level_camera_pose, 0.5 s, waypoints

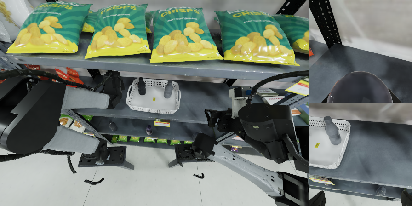R 260 328 204, -5 55 84, 100 0 6, 93. L -240 410 468, -37 29 88, 93 8 36, 56. Camera 561, 2 81 59, 100 -2 0
R565582301495555584600500506093 L440602367463529588593508536056

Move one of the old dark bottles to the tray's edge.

L439612379497543590600502503015
